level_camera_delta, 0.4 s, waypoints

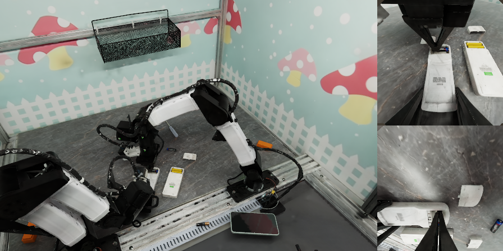R -159 728 641, -2 100 0, 17 0 99, 0. L -166 746 537, 13 56 82, 99 2 -17, 52. Camera 759, -1 63 78, 100 1 0

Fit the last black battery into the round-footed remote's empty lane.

R519473525500500500519 L500500500500500500460
